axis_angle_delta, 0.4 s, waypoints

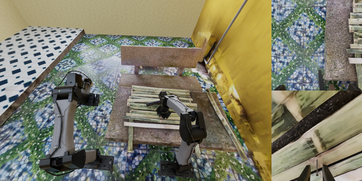R 338 -180 42, 0 0 -100, -58 -81 0, 20. L 277 304 305, 46 0 -89, 1 -100 1, 92. Camera -77 17 859, 64 3 -77, 7 -100 2

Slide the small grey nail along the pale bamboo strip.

right position: 0.0 0.0 -0.3; rotation: -0.16 0.98 -0.13 0.4; gripper: 1.7
left position: 0.0 0.0 0.0
